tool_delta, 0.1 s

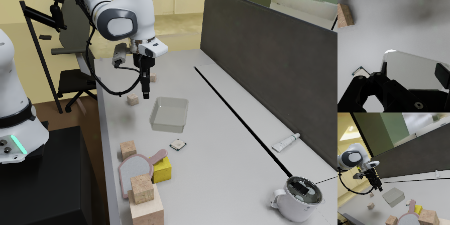R -82 443 719, -1 100 1, -9 -1 100, 80. Camera 607, 1 60 80, 100 -1 0

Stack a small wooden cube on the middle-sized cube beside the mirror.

R490543516501500504501
